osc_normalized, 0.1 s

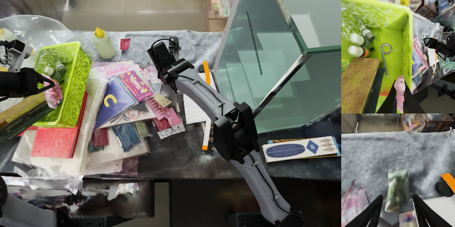R 570 -24 33, 66 -12 -74, -13 -99 5, 63. L 407 355 199, 41 -46 -79, -9 -88 47, 10. Camera 69 -2 762, 39 0 -92, -2 -100 -1

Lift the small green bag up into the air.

[0.004, -0.001, -0.012, 0.000, 0.000, 0.000, -0.36, 0.000, -0.013, -0.045, 0.000, -0.003, -0.003, 1.00]
